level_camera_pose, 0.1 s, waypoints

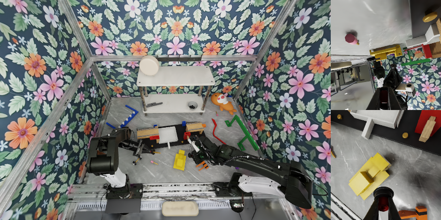R 165 804 299, -42 86 30, 83 23 50, 14. L -94 811 325, 86 50 -11, 25 -23 94, 13. Camera 908, 0 78 63, 100 0 0
R541701325458586530583523550014 L477703331586550489525477594013

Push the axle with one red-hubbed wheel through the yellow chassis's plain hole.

R552706321470594518589520541000 L477703331586550489525477594000
